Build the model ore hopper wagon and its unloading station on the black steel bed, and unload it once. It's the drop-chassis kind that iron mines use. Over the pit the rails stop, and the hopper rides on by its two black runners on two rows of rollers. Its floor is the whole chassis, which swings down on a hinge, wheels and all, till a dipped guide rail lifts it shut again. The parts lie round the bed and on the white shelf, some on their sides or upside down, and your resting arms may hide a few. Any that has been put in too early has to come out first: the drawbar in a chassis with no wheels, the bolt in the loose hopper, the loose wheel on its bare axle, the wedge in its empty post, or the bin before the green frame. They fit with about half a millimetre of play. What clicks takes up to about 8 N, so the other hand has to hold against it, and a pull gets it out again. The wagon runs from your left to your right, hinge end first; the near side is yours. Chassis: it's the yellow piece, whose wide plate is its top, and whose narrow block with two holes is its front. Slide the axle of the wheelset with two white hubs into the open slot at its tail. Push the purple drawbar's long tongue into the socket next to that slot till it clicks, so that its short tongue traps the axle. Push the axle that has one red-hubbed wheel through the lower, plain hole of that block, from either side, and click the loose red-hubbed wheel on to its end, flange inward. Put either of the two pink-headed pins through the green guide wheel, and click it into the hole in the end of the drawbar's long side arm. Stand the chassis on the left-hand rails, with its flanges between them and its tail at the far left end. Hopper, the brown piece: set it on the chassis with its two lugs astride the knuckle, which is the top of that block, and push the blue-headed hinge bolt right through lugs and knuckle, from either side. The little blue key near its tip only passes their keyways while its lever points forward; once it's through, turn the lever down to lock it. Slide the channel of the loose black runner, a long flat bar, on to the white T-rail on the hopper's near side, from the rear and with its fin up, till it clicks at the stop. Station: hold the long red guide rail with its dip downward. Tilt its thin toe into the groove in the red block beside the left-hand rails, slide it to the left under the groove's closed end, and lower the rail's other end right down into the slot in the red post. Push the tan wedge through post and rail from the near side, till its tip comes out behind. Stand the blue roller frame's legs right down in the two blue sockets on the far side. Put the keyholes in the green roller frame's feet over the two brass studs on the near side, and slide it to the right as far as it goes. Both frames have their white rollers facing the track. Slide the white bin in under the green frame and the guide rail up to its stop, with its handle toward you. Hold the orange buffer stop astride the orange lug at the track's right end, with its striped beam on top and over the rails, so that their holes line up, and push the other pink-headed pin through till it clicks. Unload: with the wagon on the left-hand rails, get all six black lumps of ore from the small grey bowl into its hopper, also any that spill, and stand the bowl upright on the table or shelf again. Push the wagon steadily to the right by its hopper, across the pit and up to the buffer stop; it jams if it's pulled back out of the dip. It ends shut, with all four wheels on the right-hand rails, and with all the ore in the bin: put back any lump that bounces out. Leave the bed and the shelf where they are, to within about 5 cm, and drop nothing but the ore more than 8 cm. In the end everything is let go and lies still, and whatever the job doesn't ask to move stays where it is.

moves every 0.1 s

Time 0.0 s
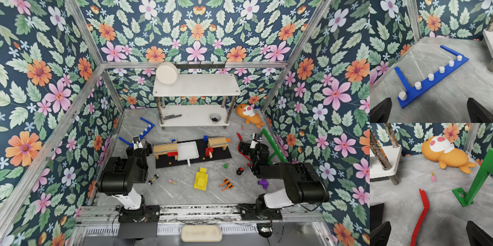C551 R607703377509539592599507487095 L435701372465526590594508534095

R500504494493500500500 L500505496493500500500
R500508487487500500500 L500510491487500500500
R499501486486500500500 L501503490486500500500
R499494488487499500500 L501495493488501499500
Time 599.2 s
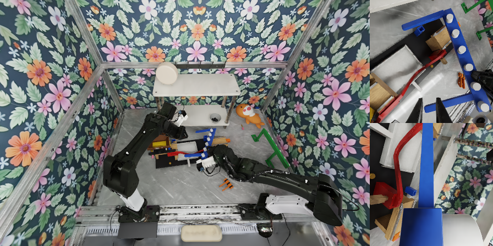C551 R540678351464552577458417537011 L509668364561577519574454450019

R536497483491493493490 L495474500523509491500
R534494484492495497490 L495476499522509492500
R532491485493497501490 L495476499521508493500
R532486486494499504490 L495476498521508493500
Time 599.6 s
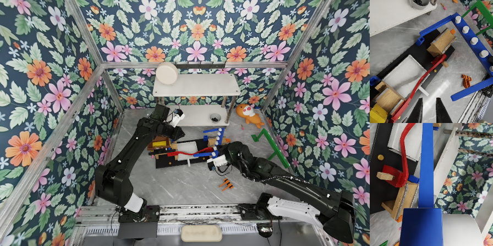C551 R552672349464554576460418540011 L505664364565571528569461439019

R529484485493502509490 L492474496525508493500
R525485483491503513490 L490473494528509493500
R512490485489505516490 L489471493530509494500
R501494489488507519490 L490469494532509495500
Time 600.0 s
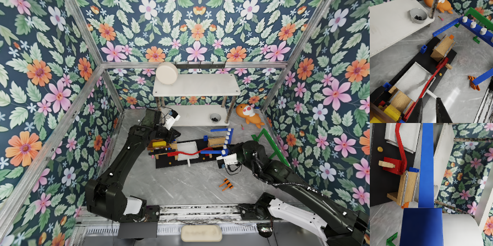C551 R561667347464553577473415545011 L499660362568562539565473429019

R491498492488508520490 L491471493533509496500
R488500495488509522490 L490473492533509497500
R487498497488510523490 L490474491533508498500
R487497499489511524490 L490473491533508499500
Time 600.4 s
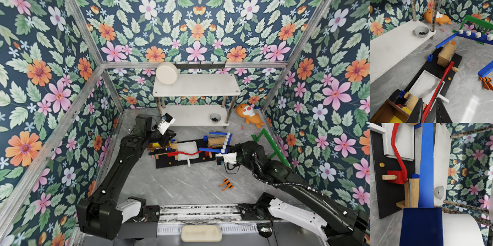C551 R559668346462554575493417556011 L493656359570551551562493422019

R487495500490511524490 L491474490533508500500
R486492501491512525490 L492475489534508501500
R487492502491512525490 L492478487533507502500
R487492503491512524490 L492479486533507503500
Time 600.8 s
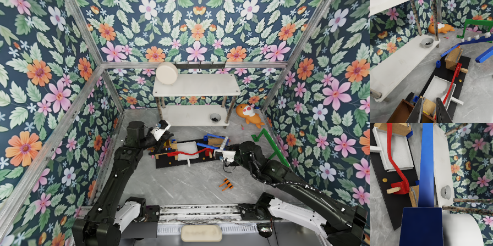C551 R557668346461554575516424563011 L489653355570539560559515421019

R488488505494512524490 L493479486534506504500
R488483506496512525490 L493480485534506505500
R489477509499513526490 L494482484533506506500
R490474511500514527490 L494483484533505507500
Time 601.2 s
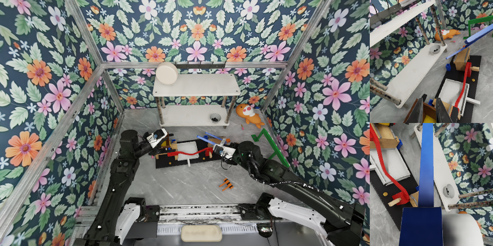C551 R554665348460549578539432563011 L485651351569526567556539427019

R490473512501514528490 L496485484533505508500
R491472512501514529490 L498487485532505508500
R491476509500512527490 L504488486532506509500
R490481505498509525490 L509490488532507510500
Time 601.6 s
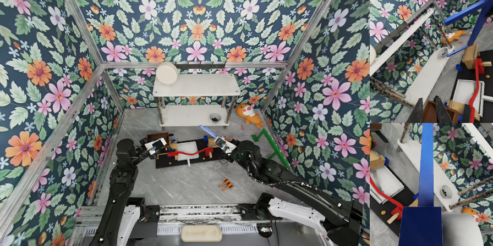C551 R553660351462541583561444556011 L483651347569515571550561438019

R490486503496507523490 L517492491531509511500
R489488502495506522490 L523493493530510511500
R489490501495506522490 L532494495530511511500
R488489500495506522490 L536497499529510511500
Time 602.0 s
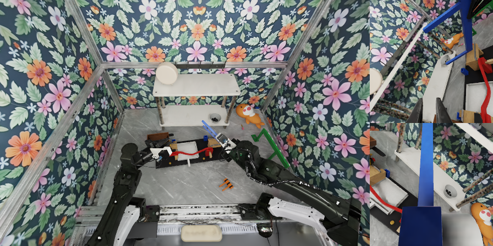C551 R551660351461539584573458554011 L491652345576508564535579450019

R489489500495505522490 L539500501528509511500
R489490501495505522490 L540500502528508510500
R491491501497504517490 L527495501524505507500
R490491500497504517490 L527492499525504505500
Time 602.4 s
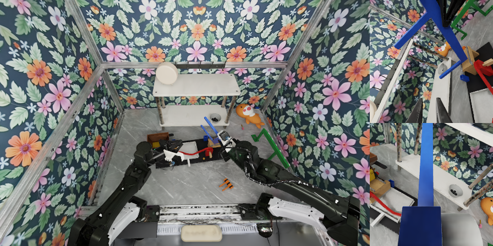C551 R549658351460537584582473551011 L504657346583508556518590460019

R490492500496504518490 L530488495528504504500
R490493500495504520490 L534495491525506504500
R490493500494505520490 L532502488520506504500
R489493500494505521490 L516497492515503501500
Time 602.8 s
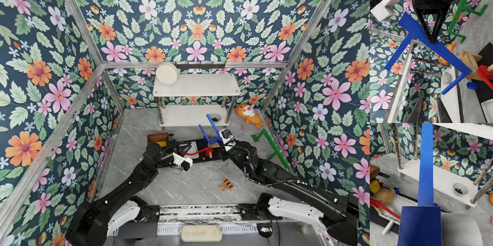C551 R548658351459535584587488547011 L514659344587506549508596474019

R489494500494504521490 L506492495511501498500
R489492500494505521490 L499490497508499497500
R490492500494505521490 L499491496506500496500
R489493499494504521490 L499493496505500496500
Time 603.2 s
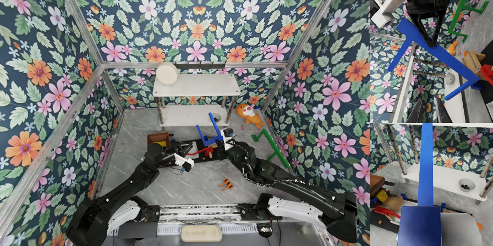C551 R546658351459534584590505542011 L515659344587505549507597479019

R489492499494504522490 L499493496505500496500
R489491499495504522490 L500493496504500497500
R489492499494504521490 L500492498503500497500
R490494499494504521490 L500493498502500498500
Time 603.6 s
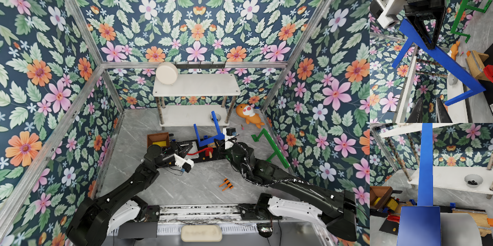C551 R544656351457532585590524537011 L515658344587501550509598482019

R490495499493505521490 L499495498
R489494499493505524490 L500498498
R489494499492505525490
R489493499492506527490 L500503500
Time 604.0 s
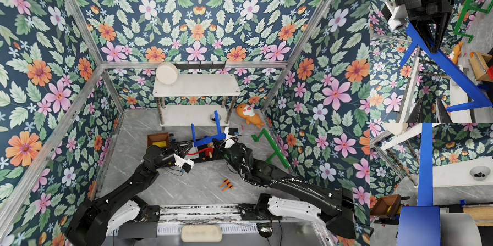C551 R542656351456529585585543529011 L515656343587500550510598484019

R489494498491506528490 L500503501
R488495498491506528490 L500503501
R489496498490505528490 L500502501
R489497498490505527490 L500502501
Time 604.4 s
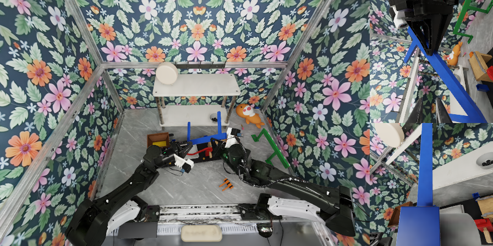C551 R539654350455526585574565518011 L515657343587500550510598483019

R489498497490505527490 L500502501
R488498496490504526490 L500502501
R488499496490504525490
R490500497491503523490
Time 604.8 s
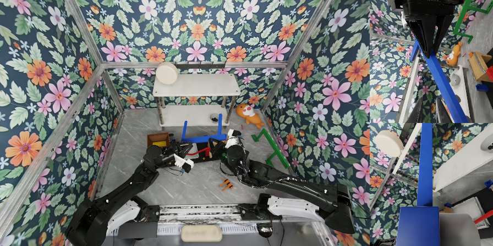C551 R537653349454524585557582508011 L515657343587500550510598483019

R490501497492503520490
R491501497493503519490
R491502496492502519490
R491502496492502519490
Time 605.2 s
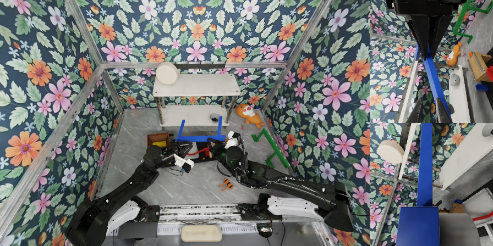C551 R535652349453522586541591500011 L515657343587500550510598483019

R492503497492502519490
R491504496492502518490
R491505496492502518490
R491505496492502517490
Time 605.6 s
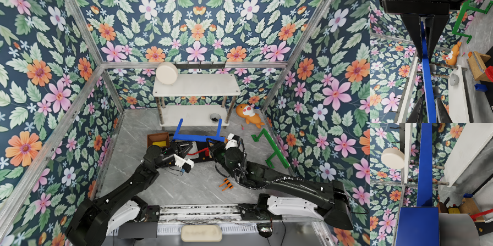C551 R533652348452519586525597492011 L515657343587501550510598482019

R492505496492502518490
R492507496493501514490
R491509495494500510490
R492509495496499505490
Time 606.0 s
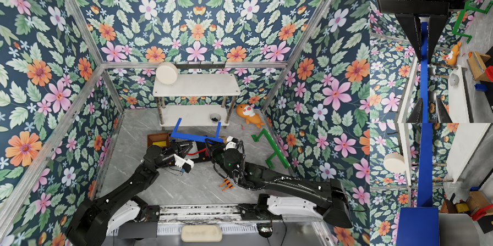C551 R532652347452518586512598485011 L515657343587501550510598482019

R494508496497498503490
R496507497
R497506498
R497506498
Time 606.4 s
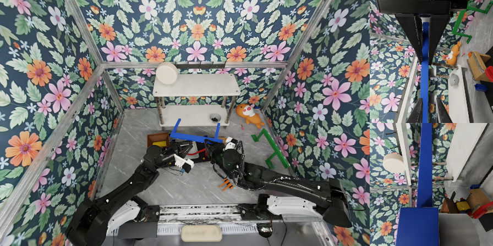C551 R531653347452519586510598484011 L515657343587501550510598482019

R497506498
R497506498
R497504498
R497502498
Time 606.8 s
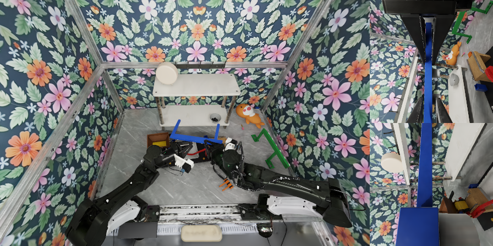C551 R531654347451519585510598484011 L515657343587501550510598482019

R498500499
R498500499
hold
hold
